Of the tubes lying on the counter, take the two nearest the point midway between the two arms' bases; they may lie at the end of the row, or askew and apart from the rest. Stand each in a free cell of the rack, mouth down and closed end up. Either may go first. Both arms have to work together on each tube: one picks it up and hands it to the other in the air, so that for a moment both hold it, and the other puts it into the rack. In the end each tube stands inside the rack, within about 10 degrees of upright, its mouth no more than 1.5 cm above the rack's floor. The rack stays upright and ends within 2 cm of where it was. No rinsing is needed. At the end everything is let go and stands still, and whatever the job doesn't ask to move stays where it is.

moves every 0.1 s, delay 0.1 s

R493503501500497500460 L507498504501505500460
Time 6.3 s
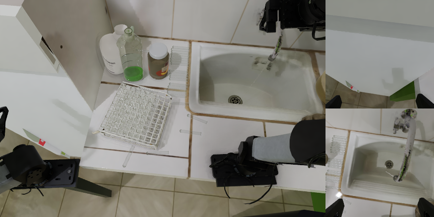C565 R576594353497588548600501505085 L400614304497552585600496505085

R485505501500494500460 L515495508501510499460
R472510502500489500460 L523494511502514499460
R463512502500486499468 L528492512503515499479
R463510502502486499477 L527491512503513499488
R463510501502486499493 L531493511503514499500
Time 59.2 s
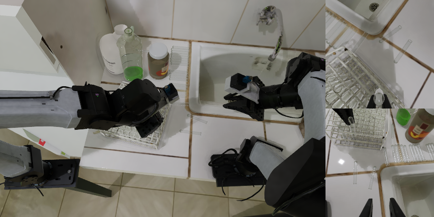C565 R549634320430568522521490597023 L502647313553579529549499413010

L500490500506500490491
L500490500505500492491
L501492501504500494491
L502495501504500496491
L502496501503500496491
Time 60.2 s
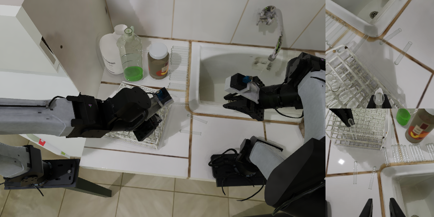C565 R549634320430568522521490597023 L502649313560574532549498413010

L499504500502500500491
L500503500
hold
hold
L500498501
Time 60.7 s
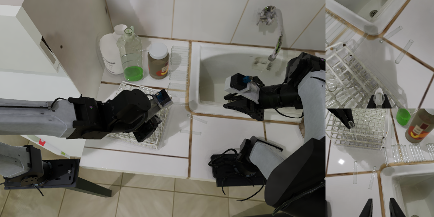C565 R549634320430568522521490597023 L501651313559574532549499413010

L500498501
hold
hold
hold
hold
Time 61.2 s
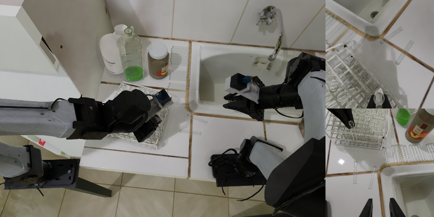C565 R549634320430568522521490597023 L501650313559573533550500413010

hold
hold
L500499500500501500514
L500499500500500500512
L500499500500500499510
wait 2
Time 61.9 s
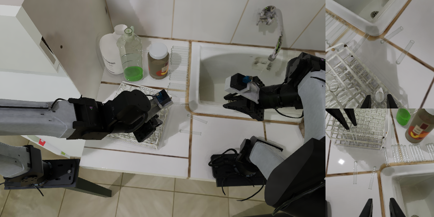C565 R549634320430568522521490597023 L501651313559573534550500413022

L500498500
L501494500
L500490500
L498480499
L495471497
L491462495
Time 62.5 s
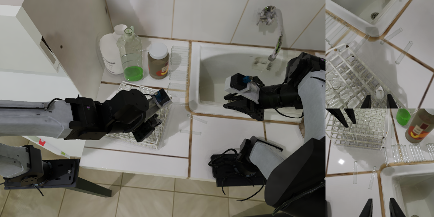C565 R549634320430568522521490597023 L501647313560572534550500413022

L486459492
L484470491499500503500
L484481492498500505500
L488495495498499506500
L492500497498499505500
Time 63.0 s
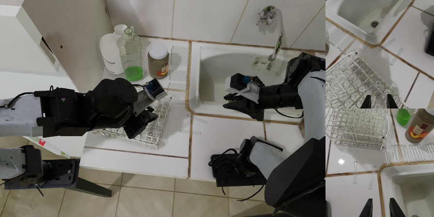C565 R549634320430568522521490597023 L497634311562571534549499413022

L495500499499499504500
L498498500
L499497500
L500496500
L501496500
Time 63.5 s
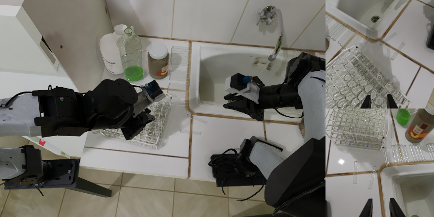C565 R549634320430568522521490597023 L496634310560573534549500413022

L500498501
hold
hold
hold
hold
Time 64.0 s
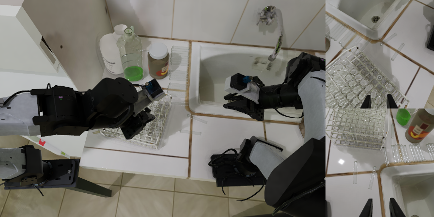C565 R549634320430568522521490597023 L496634310559573534549500413022

hold
hold
hold
hold
hold
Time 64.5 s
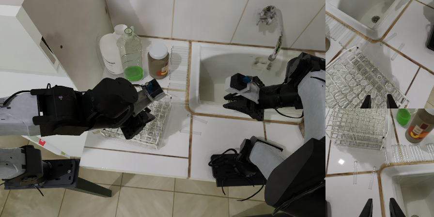C565 R549634320430568522521490597023 L496634310559573534549500413022

hold
hold
hold
hold
hold
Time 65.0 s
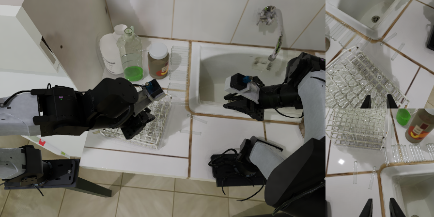C565 R549634320430568522521490597023 L496634310559573534549500413022

hold
hold
hold
hold
hold
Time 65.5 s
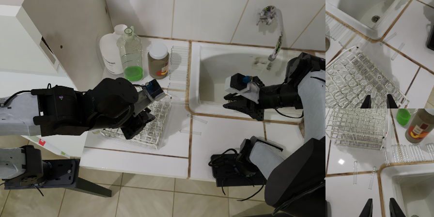C565 R549634320430568522521490597023 L496634310559573534549500413022

done
